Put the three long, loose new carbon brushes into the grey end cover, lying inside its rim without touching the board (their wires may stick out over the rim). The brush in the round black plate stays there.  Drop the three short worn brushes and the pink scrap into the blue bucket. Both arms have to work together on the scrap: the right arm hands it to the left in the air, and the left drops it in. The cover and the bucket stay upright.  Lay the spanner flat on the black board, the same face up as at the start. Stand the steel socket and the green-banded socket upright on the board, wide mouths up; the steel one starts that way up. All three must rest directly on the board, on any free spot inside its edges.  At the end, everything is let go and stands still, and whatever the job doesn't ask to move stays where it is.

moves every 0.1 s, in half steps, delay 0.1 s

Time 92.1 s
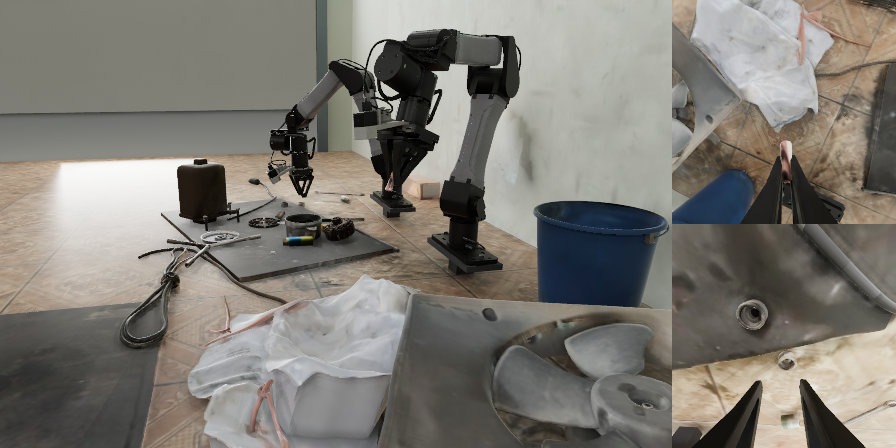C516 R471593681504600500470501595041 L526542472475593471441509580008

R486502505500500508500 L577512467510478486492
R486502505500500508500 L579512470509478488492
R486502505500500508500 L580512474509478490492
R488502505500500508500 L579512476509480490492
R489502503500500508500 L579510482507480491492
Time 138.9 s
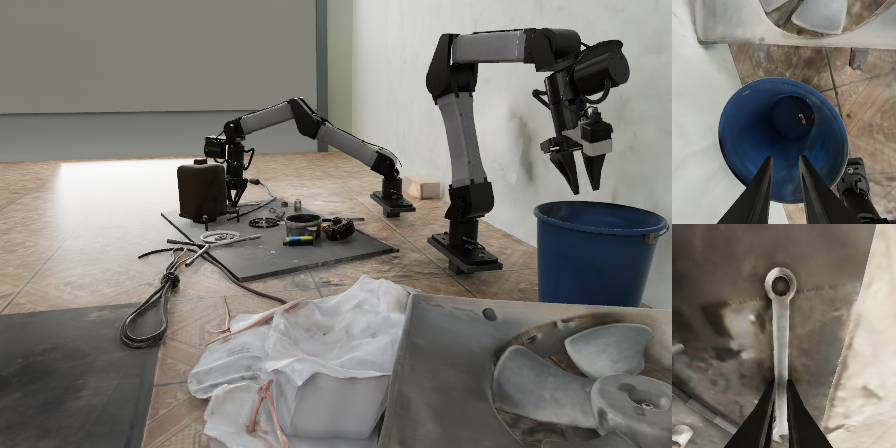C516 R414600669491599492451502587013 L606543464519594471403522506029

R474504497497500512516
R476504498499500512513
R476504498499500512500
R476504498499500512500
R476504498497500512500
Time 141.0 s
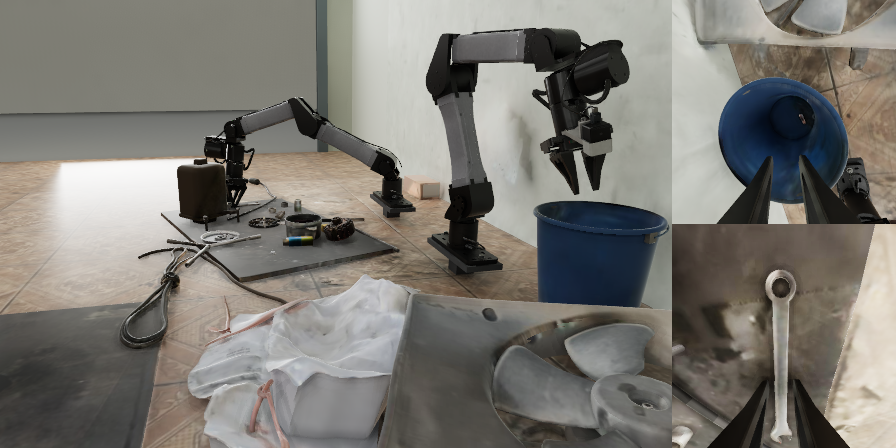C516 R413599669490599492451502587028 L605543463519594471403522507029

R480416499497500510500 L408496487497510512500
R493410494496500507500 L404498494500508515500
R502410492 L403502498502506515500
R524420488 L406506501504506516500
R531414486 L408504502504504516500
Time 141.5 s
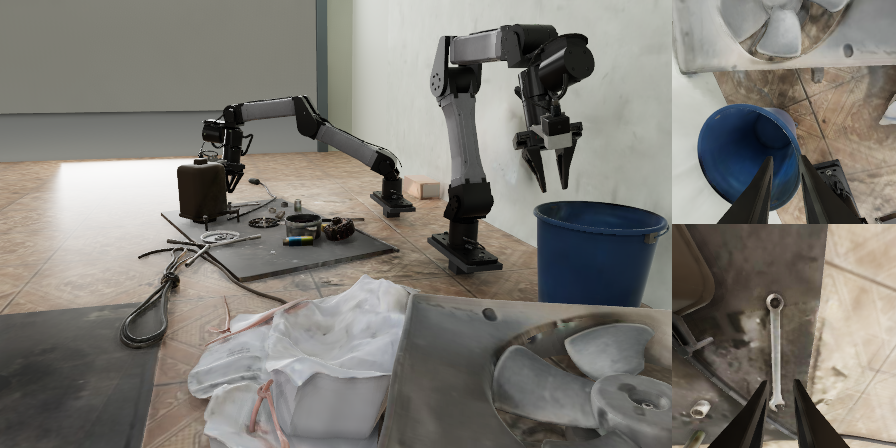C516 R411587670486599493451499587028 L590541458512593466403519518029

R546414484 L410504504504504516486
R548394482497500510500 L410502504504504516486
R546388484499500518500 L409502508505506514492
R534394489501500525500 L410502511505506514500
R536416489501500525500 L410502517505506514500
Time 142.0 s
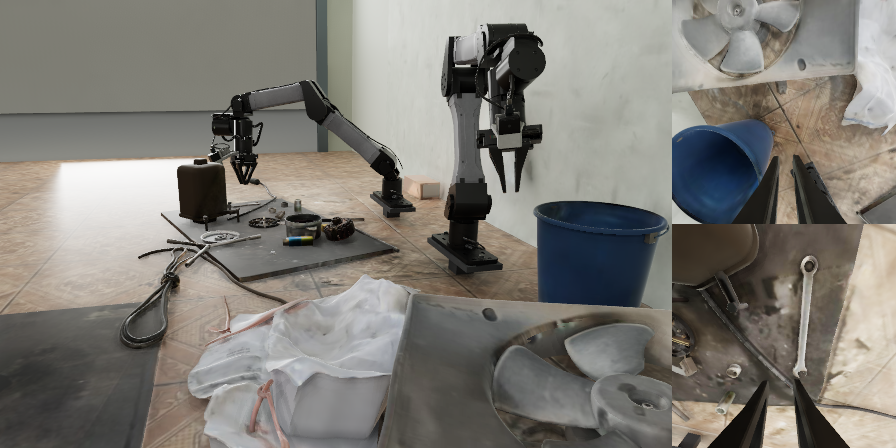C516 R426579666496599491451506587028 L569541456500594465405511529016

R534432491501500525500 L414502520506504514500
R530442490501500525500 L414506526507504512500
R522444494503500528500 L415506531509504513500
R498446499503500528500 L417510537509506511500
R480450505503502528500 L420512540512504509500
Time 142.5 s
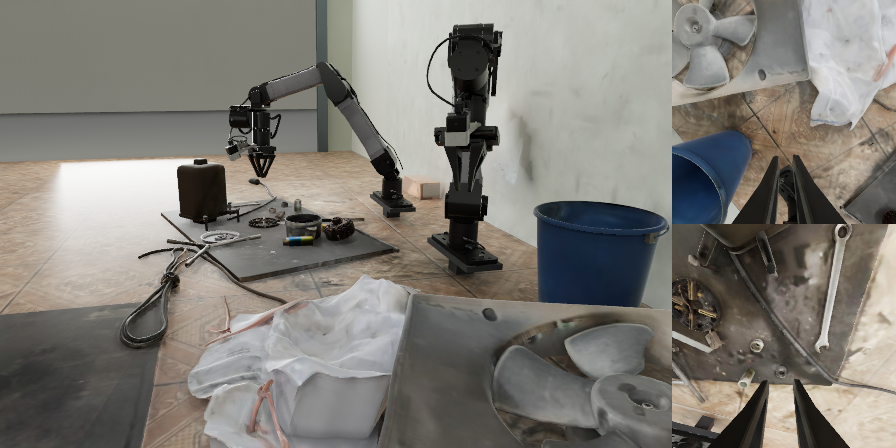C516 R440573662497599490450507586028 L550541459490594467408504539016

R467458507501502525500 L423516545512504508500
R471462507502502523500 L426520550514504508500
R474462505500502521500 L433524554515504506500
R476462506500502521500 L435526557515504504500
R476462506500502521500 L436526559515504504500
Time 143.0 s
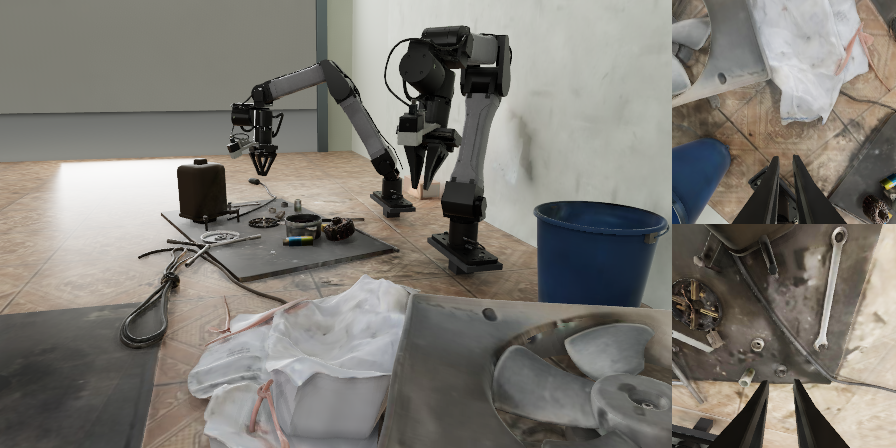C516 R440572662494599491450505586028 L534542468482594472412497548016

R474462505500502521500 L437526562514504502500
R476462506500502521500 L441530563514504502500
R476462506500502521500 L443530565514504502500
R476462506500502521500 L447530564513502499500
R476460506500502521500 L447528566510502501500
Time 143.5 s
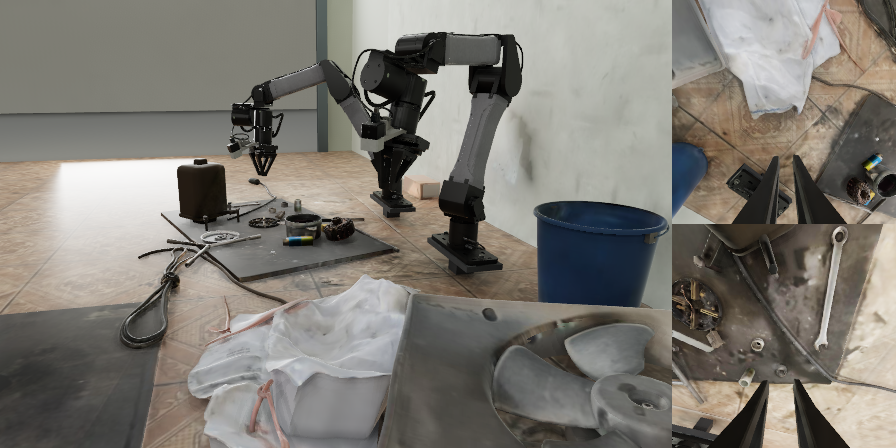C516 R440572662494599491450505586028 L521545481477595481418491556016

R476460506500502521500 L450528567506502500500
R478464504501502519500 L454528568504502499500
R481470503500500515500 L460526570504500499500
R483472502500500515500 L465526567502498499500
R483472502498500514500 L471528567499498498500
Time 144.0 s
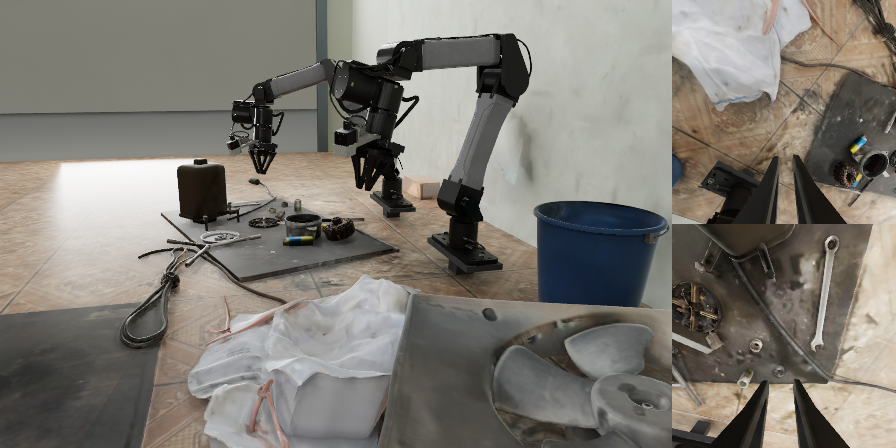C516 R439571663491599491450503587028 L512549497475596488423487563016

R483472502498500514500 L475528570497498497500
R483472502498502514500 L478528571497498497500
R483472502498502514500 L481528569495496496500
R483472502498502514500 L483528568495496496500
R483474502498502514500 L485528569495496496500
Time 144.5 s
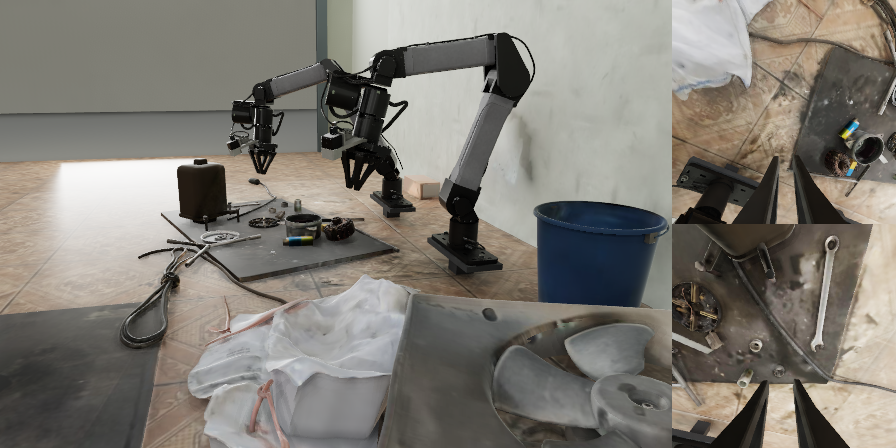C516 R439571663491599491450503586028 L507552516476597492429488569016

R483472502498502514500 L485528569495496496500
R484474500499500512500 L485528569492496498500
R486478498499500510500 L483528570492496498500
R486478498499500510500 L480524571492496500500
R486478498499500510500 L478520571494496500500
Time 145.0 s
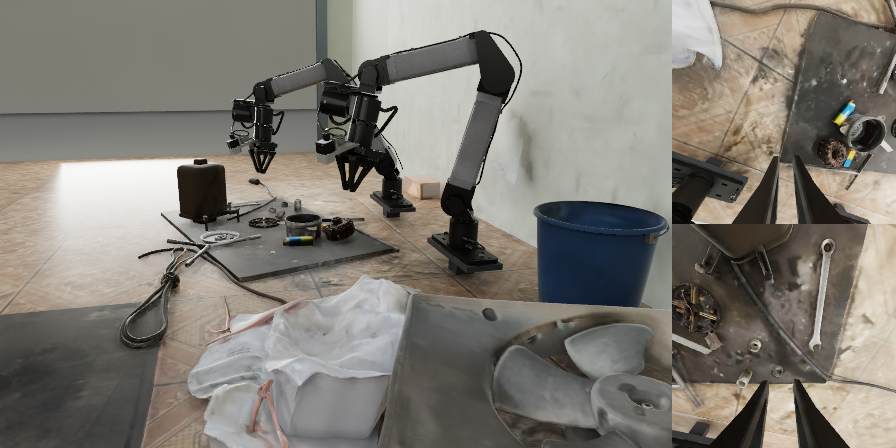C516 R439570663490599492450502587028 L506557533479598493433491573016

R486478498499500510500 L474514574495498505500
R486478498499500510500 L471508577494498507500
R486478498499500510500 L470508579494500507500
R486480498499500510500 L470510581495500505500
R488484499497500510500 L472510579495500505500
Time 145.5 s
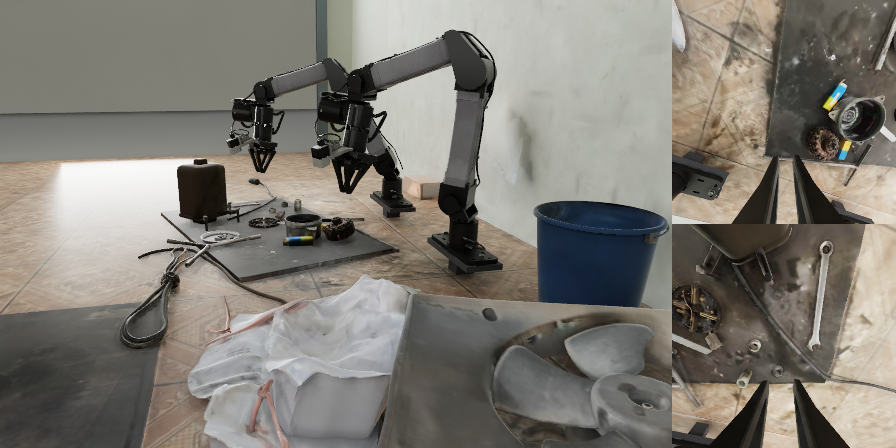C516 R438569663489599492450501587028 L504562550481598493437494577016

R490490497498500506500 L472512579495500505500
R492494498 L473512582495502505500
R494498498 L476514580495502505500
R494496498 L476516580495504505500
R494498498 L478516581495504505500
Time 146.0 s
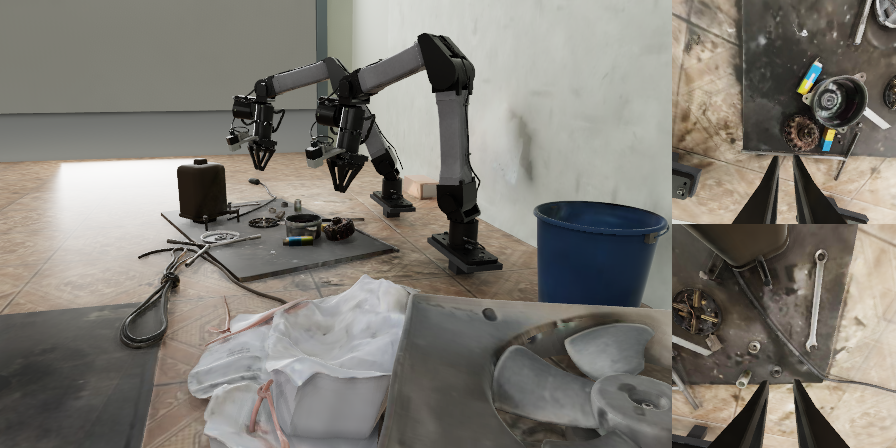C516 R438568663487599492450500587028 L501565568482598493441495581016

R494496498 L477516583493504502500
R494496498 L477518583493504502500
R494496498 L480520582493504502500
R494496498 L486522575492504500500
R494498498 L488524573490506499500
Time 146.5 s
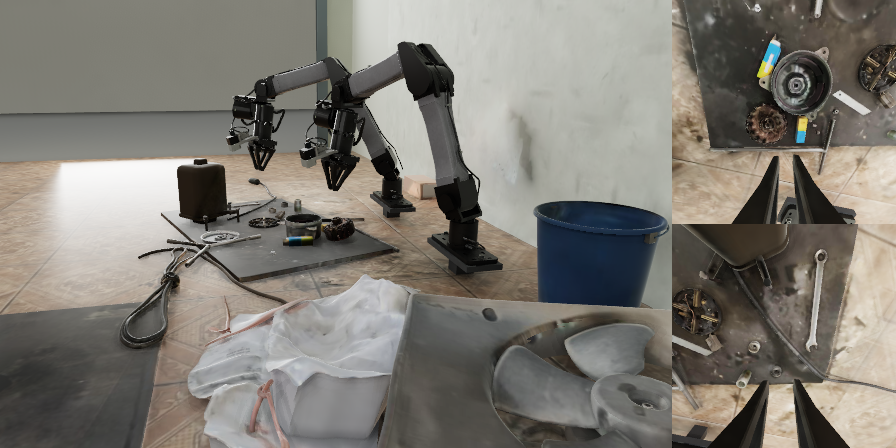C516 R438568663487599492450500587028 L496568587480598496446492584016

R494498498 L493530571488506499500
R494498498 L498538566485506496500
R494496498 L501548558483506493500
R494498498 L500556552483504493500
R494498498 L506546522483502495500
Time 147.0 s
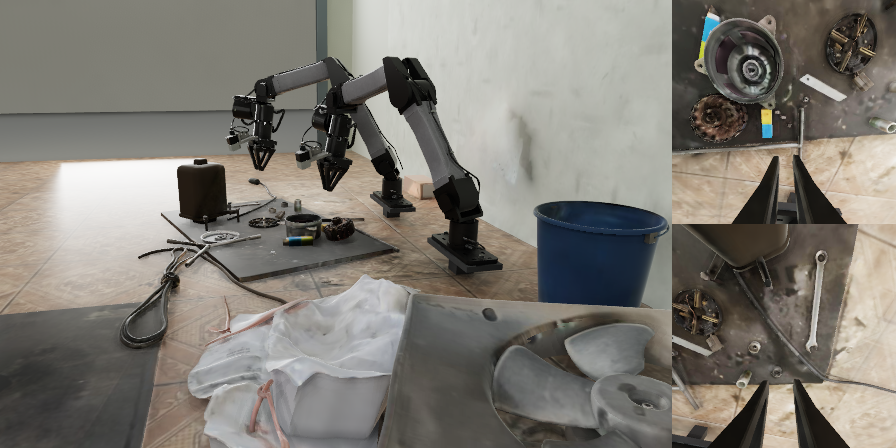C516 R438568663487599492450500587028 L493572604479598499452491587016

R496498499 L509552511485500496500
R496498499 L509552507485500496500
R496498499 L505556512486500498500
R496498499 L504548509488500499500
L505544504490500499500
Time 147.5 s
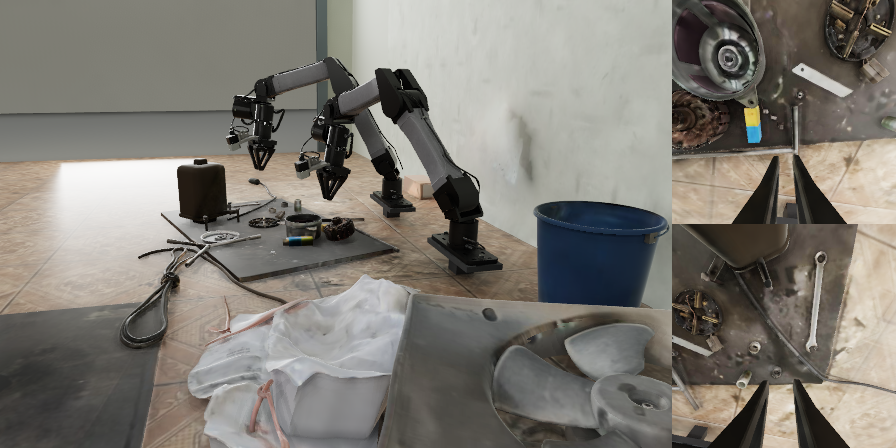C516 R437568663486599492450500587028 L493581610482598496454495588016

L499538502493500502500
L498540501493498502500
L500546500491498502500
L504552495490498499500
L506554493490500499500
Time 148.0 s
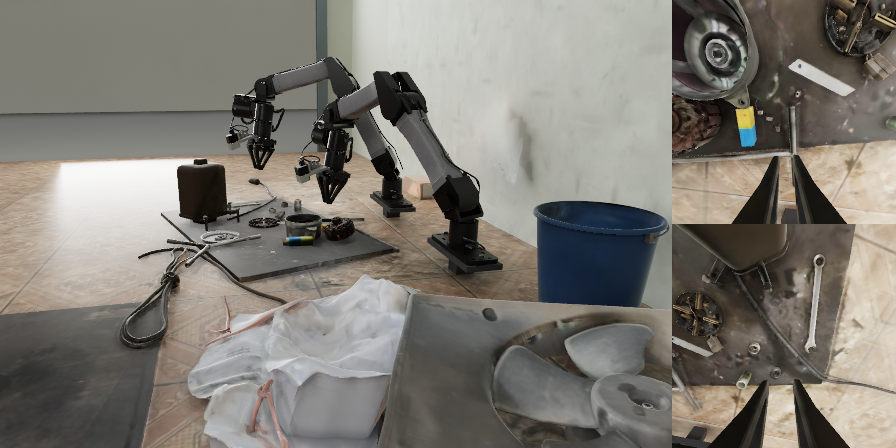C516 R437567663485599492450500587028 L493583612482598497454494589016

L507554491490500499500
L507552491490500499500
L507546491490500499500
L507542491488500499500
L509538490488500499500
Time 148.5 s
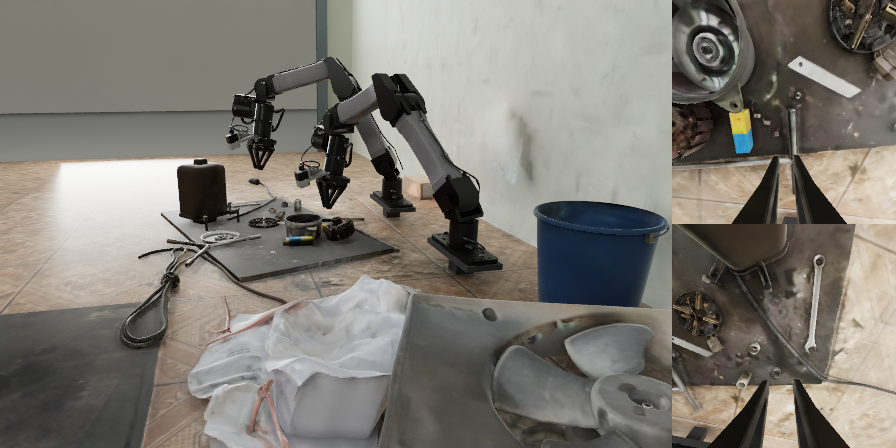C516 R437567663485599492450500587028 L492586612481598497454494589016

L509536490488500499500
L508532492490500499500
L508530492490500499500
L508530492490500499500
L509530490490500499500
L509530490488500499500
L509532490488500499500
L509530490488500499500
L509530490488500499500
L509530490488500499500
L509530490490500499500
L510538486490506499500
L509542484490510499500
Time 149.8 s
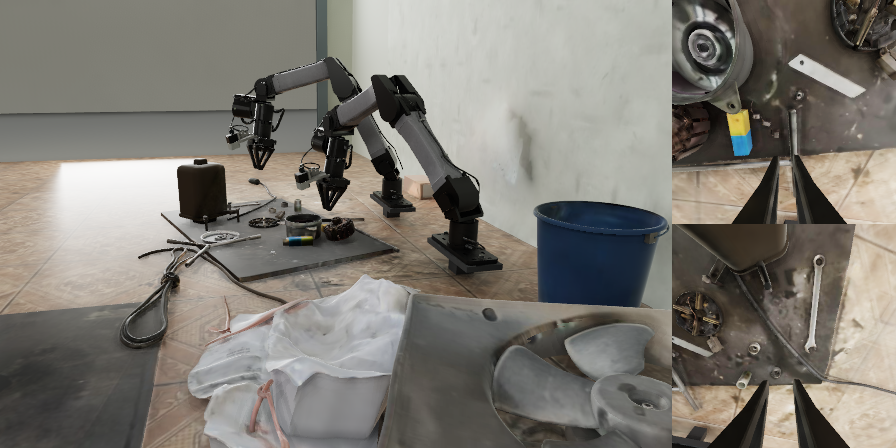C516 R437567663485599492450500587028 L493588612482598496454495589016

L505540483492512500500
L501528490494512500500
L498524491496514501500
L498524491498514501500
L501528488496516499500
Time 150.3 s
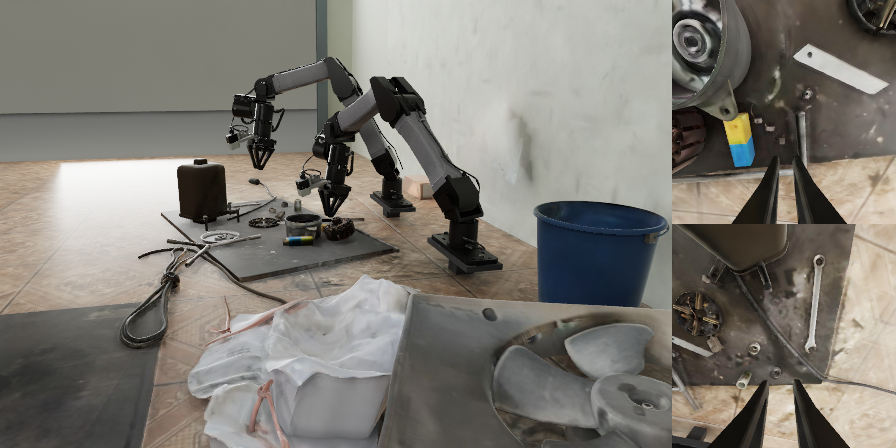C516 R437567663485599492450500587028 L494593611483598495459497591016

L501522490498516499500
L499512496500512500500
L499506496500508500500
hold
L499500496
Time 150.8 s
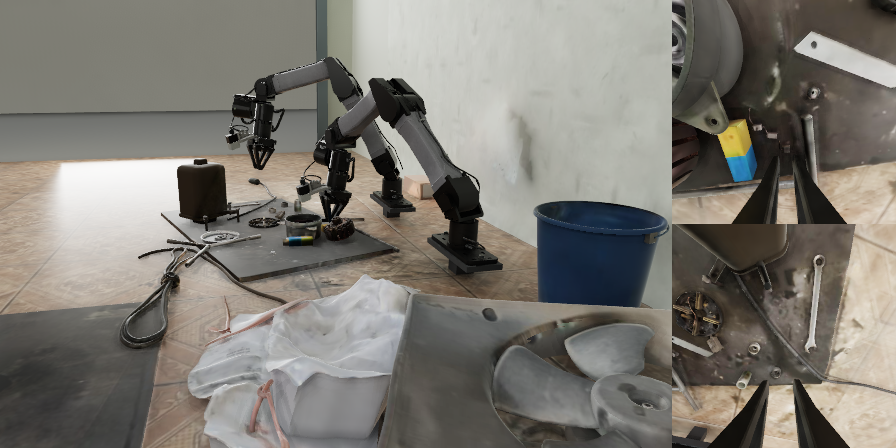C516 R437567663485599492450500587028 L494596610483598495464498593016

L500500494
L500500494
L502500494
L502500494
L502500494
L500500494
L500500494
L502500494
L502500494
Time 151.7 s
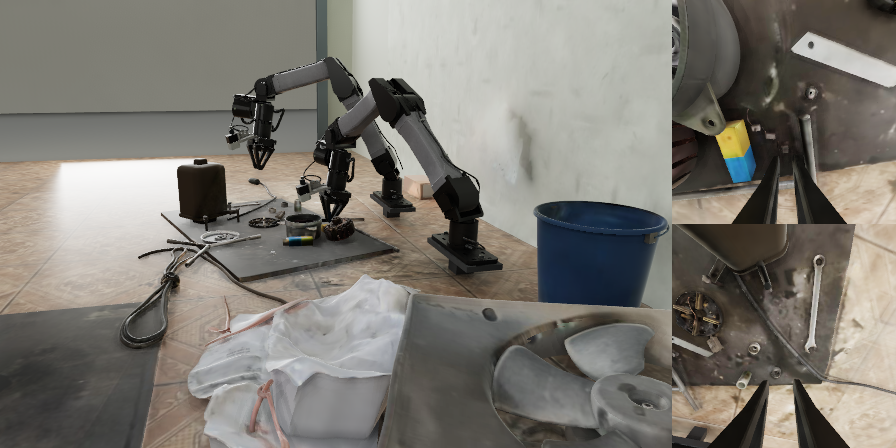C516 R437567663485599492450500587028 L494597610483598496465498594016

L500502494
L498502493
L498508493
L498512493
L497516495
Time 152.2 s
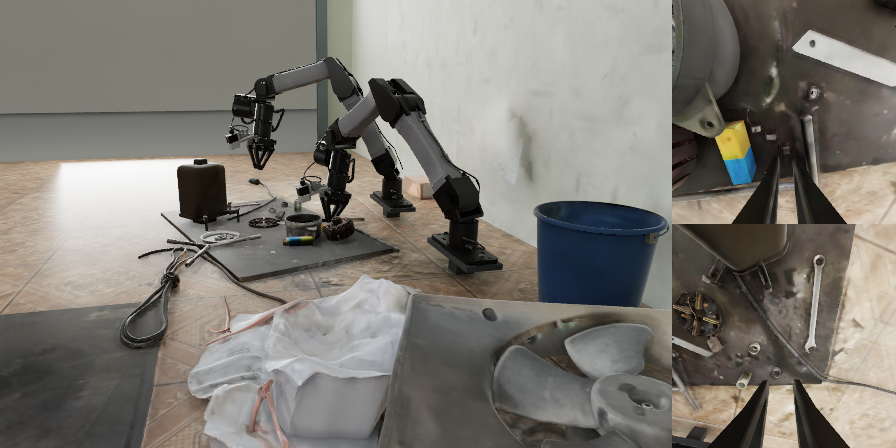C516 R437567663485599492450500587028 L494597610483598496465498594016

L497518495
L498518493
L500516492
L500514492
L500512492
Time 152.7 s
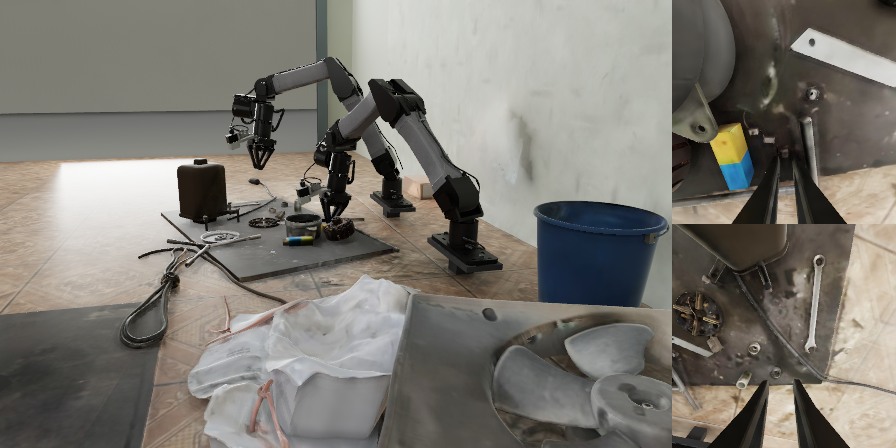C516 R437567663485599492450500587028 L494598610482598497465497594016

L500512492
L500512492
L500512492
L500512492
L500512492
L500512492
L500512492
L500512492
L500512492
L500516492
L500520492
L500520492
L501520490
L501518490
L501518490
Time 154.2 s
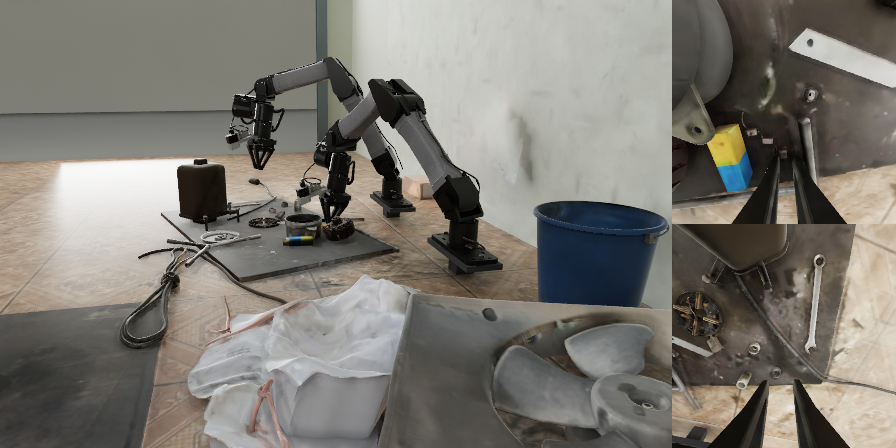C516 R437567663486599492450500587028 L494598610482598497465496594016

L503518490
L503518490
L501518490
L501518490
L503518490
L503518488
L503518490
L501518490
L501518490
L501516490
L501516490497502497495
L501518490497502497495
L501518490497500497494
L501516490497500497495
L501516490497500497495
L501516490497500497495
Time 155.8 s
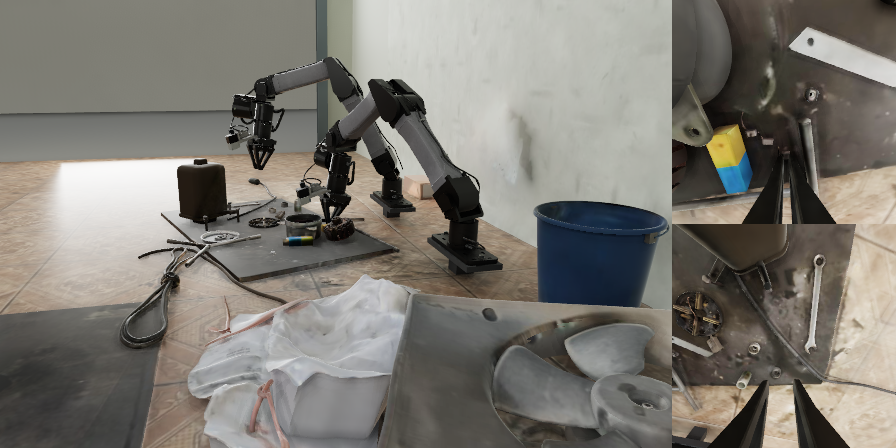C516 R437567663486599492450500587028 L494599610482598497466496594007

L501516490497500497495
L501516490497500497495
L501516490497500497506
L503516490
L503516490
L503514490
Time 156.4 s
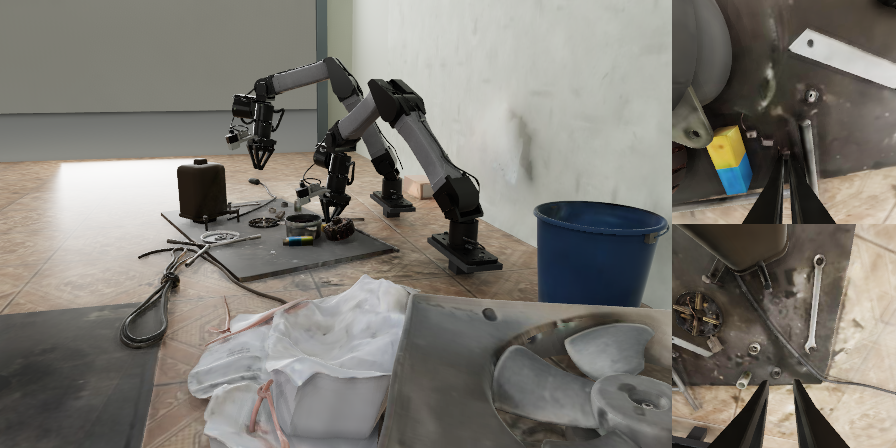C516 R437567663486599492450500587028 L494599610481598497466496594007

L505514491
L505514491
L505516491
L505514491
L503514490
L505516491
L505514491
L505516491
L505516491
L505494491
L505472491
L503444490
L503416490
L502390492
L504372493
L509366475500498500500
L511362461501496502500
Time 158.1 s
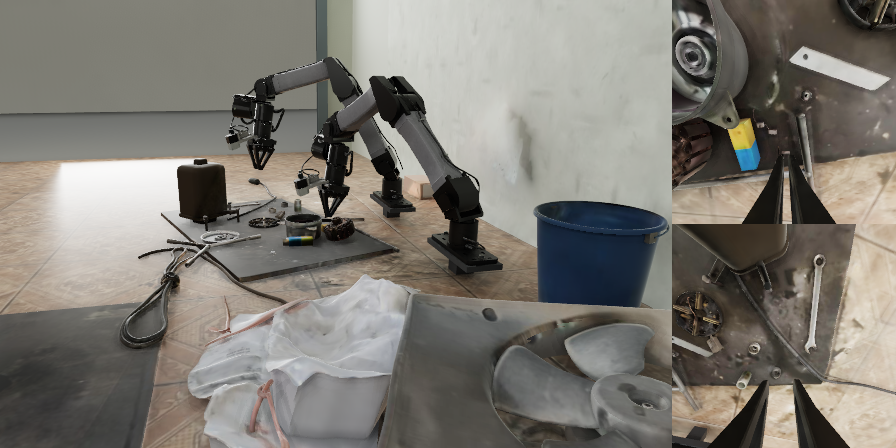C516 R437567663486599492450500587028 L493590610483598495466499594007

L514374440501492502500
L516388428501490502500
L522410413499490502500
L525432403498488499500
L525446401498488501500
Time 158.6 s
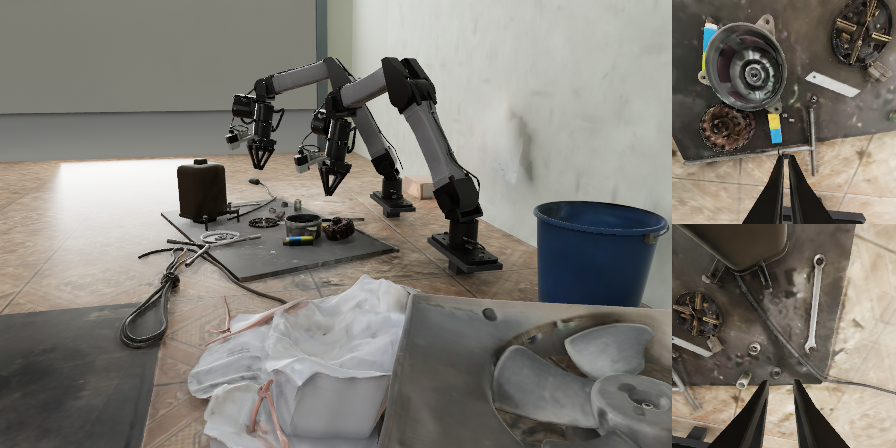C516 R437567663486599492450500587028 L494574599482598496461496592007

L523450403499488502500
L519450408503488505500
L513450414504488507500
L510450418506488510500
L509454422507490512500
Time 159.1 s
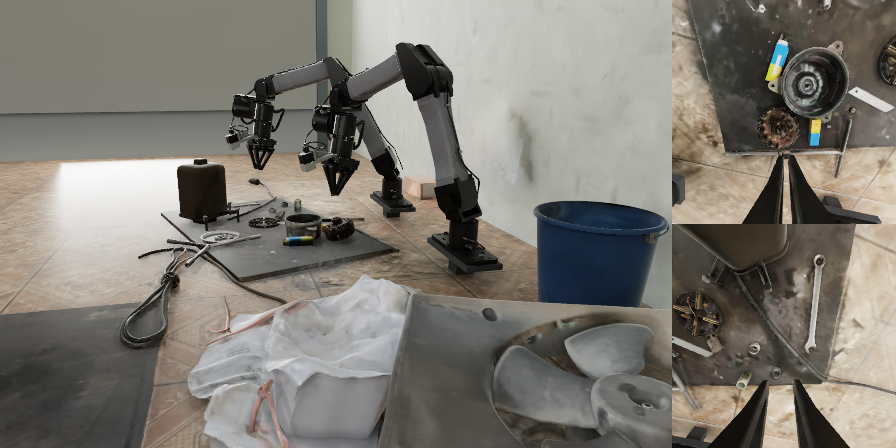C516 R437567663486599492450500587028 L498569579484598492452500588007

L508456419505490512500
L505456421505490512500
L505456421505490512500
L506458419505490512500
L508460417503492511500
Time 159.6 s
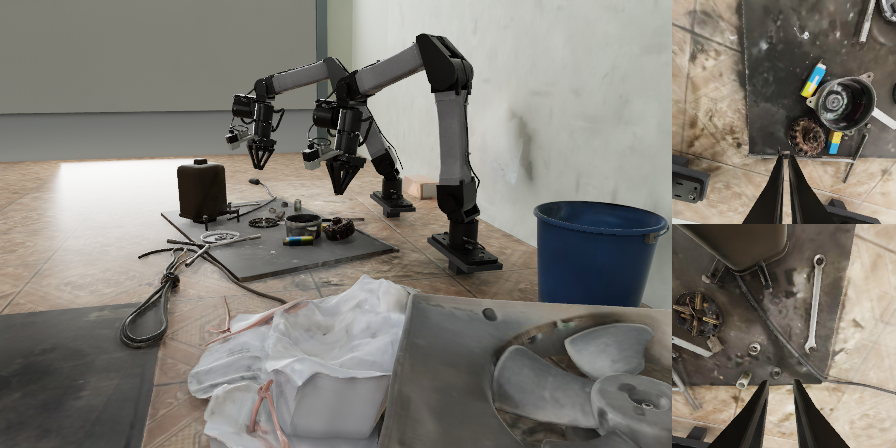C516 R437567663486599492450500587028 L501565562483598492444497583007

L508460419503492511500
L510464418503492511500
L513464416502492509500
L515466417502494509500
L516466419502494507500
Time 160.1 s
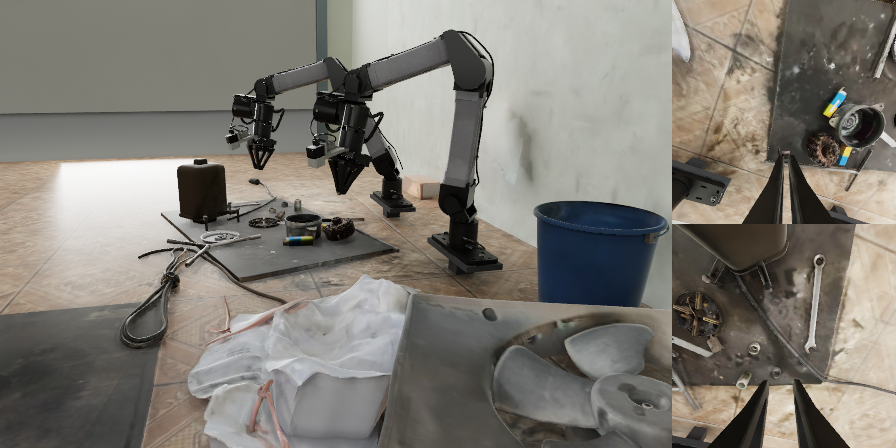C516 R437567663486599492450500587028 L502561544480598491436494577007

L522468419501496504500
L524468420501496504500
L529470419501496502500
L530472419499496502500
L530474421499496502500
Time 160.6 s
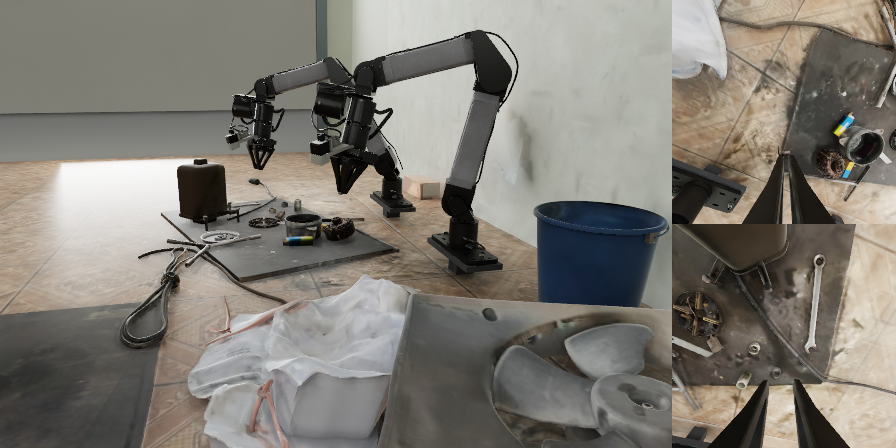C516 R437567663486599492450500587028 L502557526477597490429490570007

L531474424500498500500
L531474424502498501500
L531474426501498502500
L532470430501498502500
L533468432499500504500
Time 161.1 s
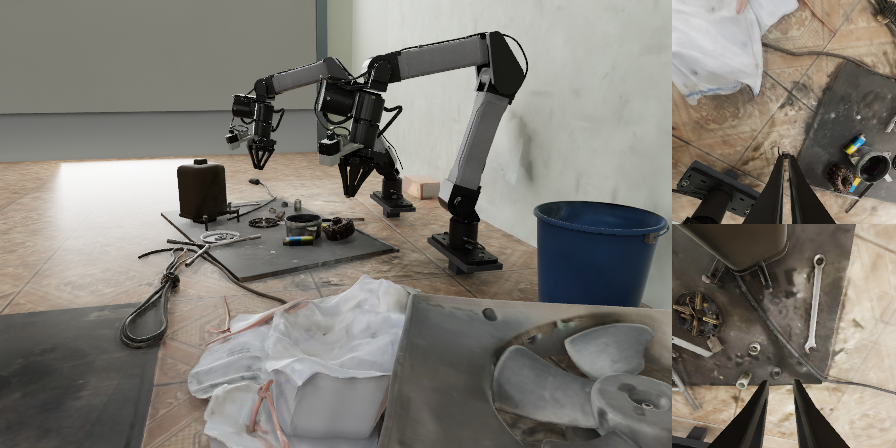C516 R437567663486599492450500587028 L506554506478597487422491562007

L535464433499498504500
L534460435498498506500
L536456435496498507500
L538452438493498509500
L541450441493498509500
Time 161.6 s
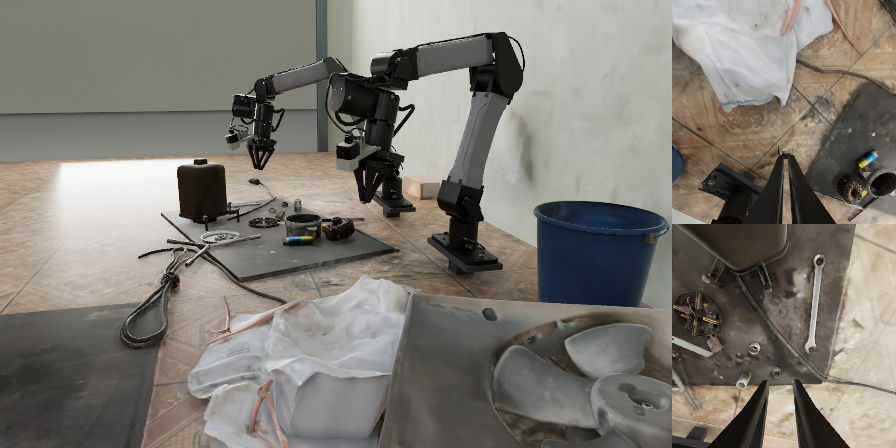C516 R437567663486599492450500587028 L514553490481597485417492555007

L545450442492496508500
L550450445490496506500
L554452448490496506500
L557452451488496505500
L560452454488496505500
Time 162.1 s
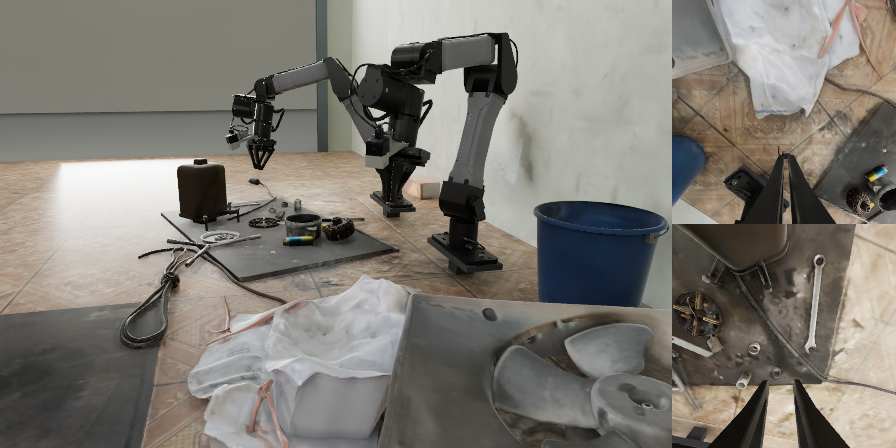C516 R437567663486599492450500587028 L525550475483597480412495547007

L561452459487496503500
L563452459487494503500
L566454464487494501500
L567454467485494500500
L570456472485494500500
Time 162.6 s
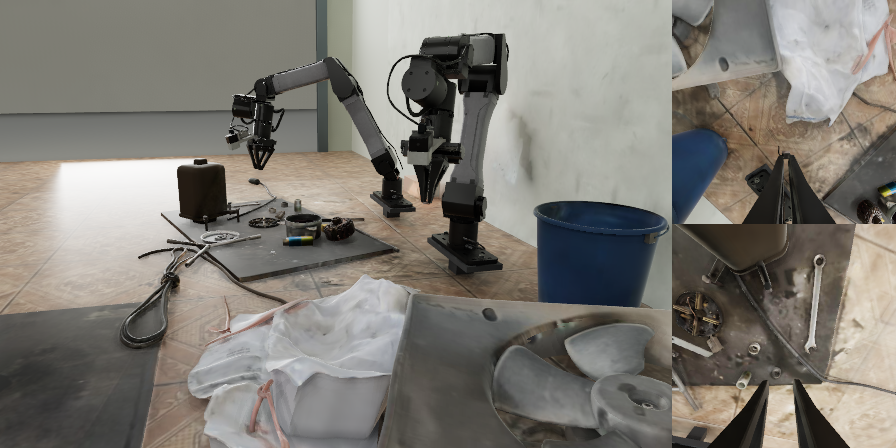C516 R437567663486599492450500587028 L539548464489596475407499537007

L571456474485494500500
L574458479486494498500
L573458483486494496500
L574460489486494496500
L575460492486492496500
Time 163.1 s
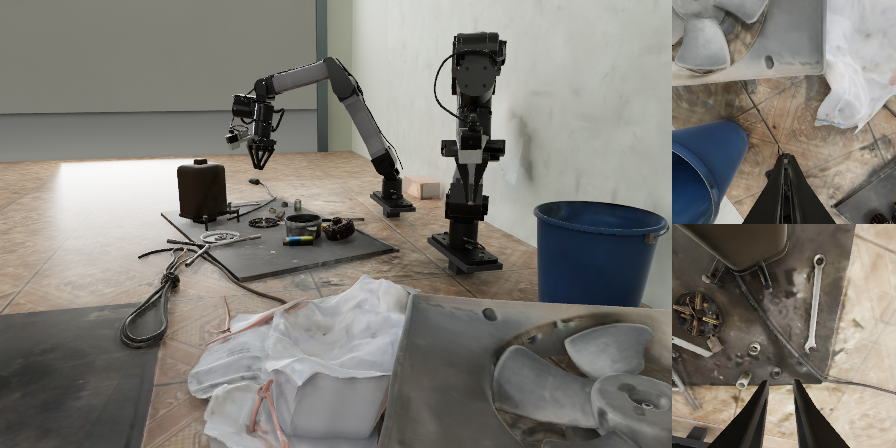C516 R437567663486599492450500587028 L557546459496596472404504526007

L577462498489492495500
L577464500489494495500
L575466506489494493500
L574466510489494493500
L573468514490494491500
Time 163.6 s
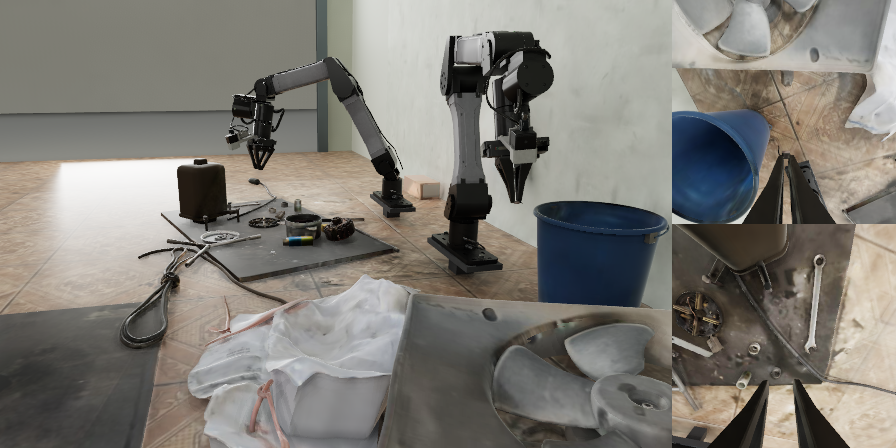C516 R437567663486599492450500587028 L576546458504596471401509514007

L574468516492494492500
L574470516492494492500
L575472514492494490500
L544472506491500493500
L541474501491502493500
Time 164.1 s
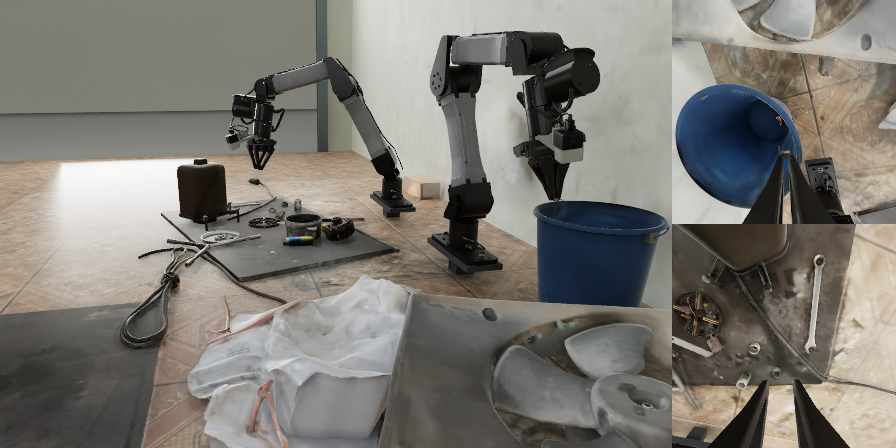C516 R437567663486599492450500587028 L593546462512596473401514504007

L540474497491500493500
L547474496489498493500
L532472488489500493500
L527470485488502492500
L528468481488502492500
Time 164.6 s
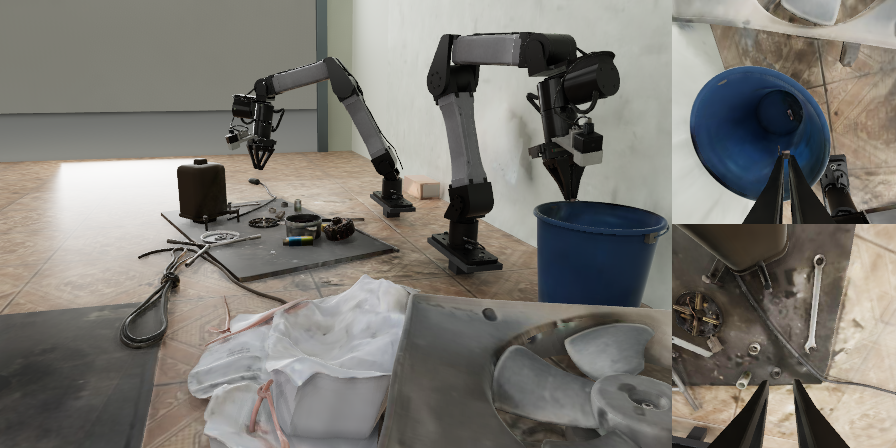C516 R437567663486599492450500587028 L600547465515596476401515501007

L531468484486498492500
L528468481486500492500
L524468482486500492500
L524470480486500492500
L524468480486500492500
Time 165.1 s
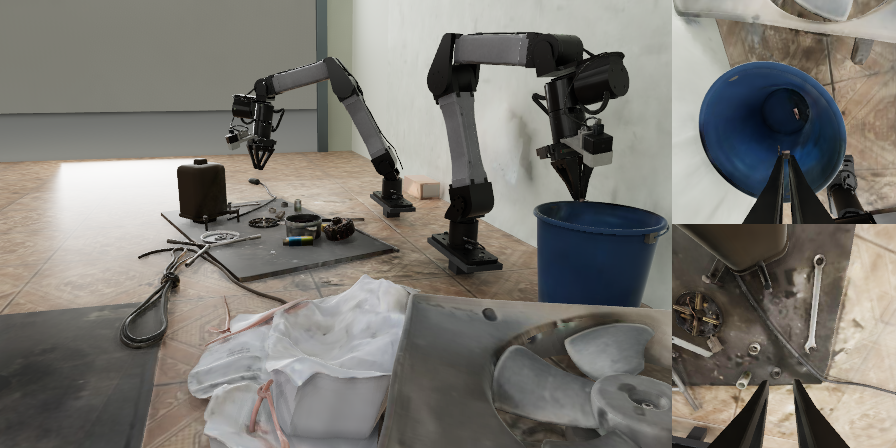C516 R437567663486599492450500587028 L605547466516596477401517499007

L526468480486500492500
L520468481486500492500
L514468479486502492500
L508466477486502492500
L508468477487502494500
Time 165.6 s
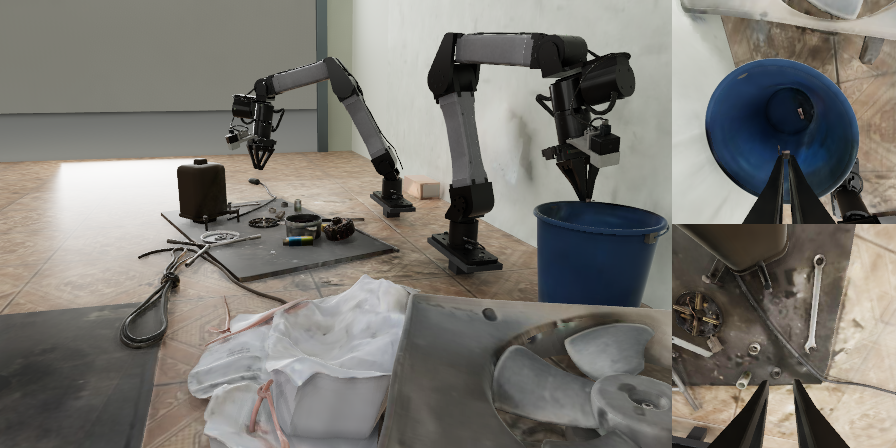C516 R437567663486599492450500587028 L607547466518596477402517498007

L506468479487502494500
L506468479487502494500
L505468481487502494500
L505468481487502494500
L505468481487502494500
L505468481487502494500
L505468481487502494500
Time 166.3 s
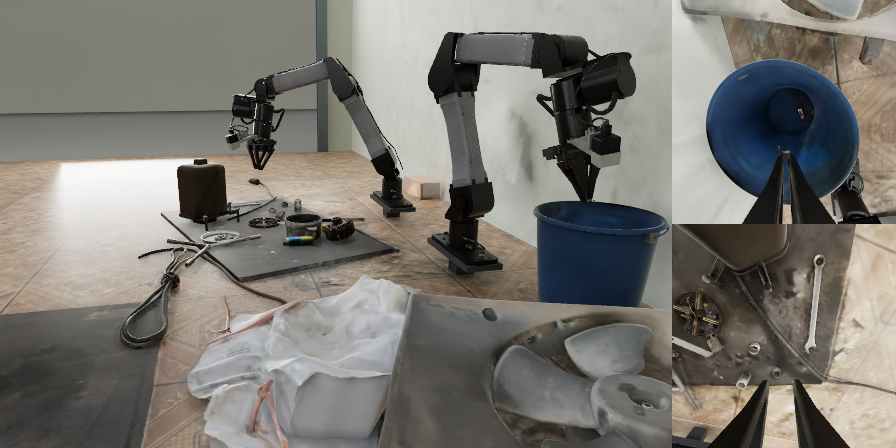C516 R437567663486599492450500587028 L608547466518596477402518498007

L505472483487502494500
L501482488491502495500
L498488491494502498500
L497490495
L497490495
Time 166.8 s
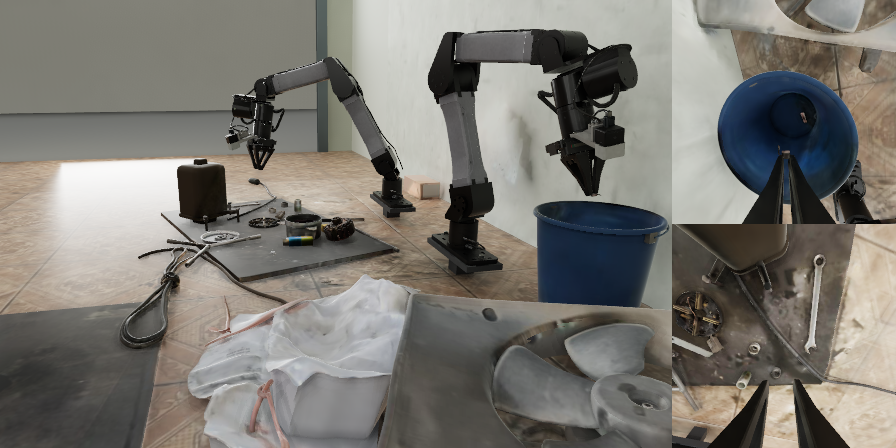C516 R437567663486599492450500587028 L609544464520595474402520498007

L497492495
L497492495
L497492495
L497492495
L497492495
L497492497
L499494498
L500496500
L500496500
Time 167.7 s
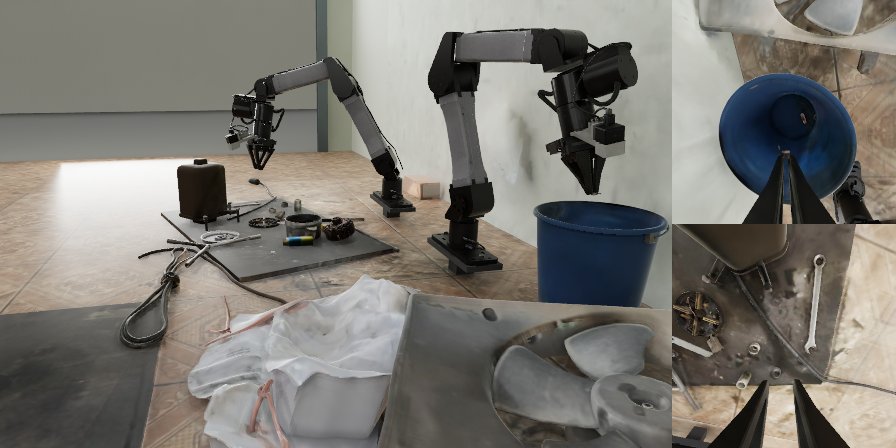C516 R437567663486599492450500587028 L608544464519594473402519498007

L500496500
L498496499
L498496499
L500496500
L500496500
L500496500
L498496499
L500496500497500497522
L500496500497500497522
L500496500498498499513
hold
L499496502
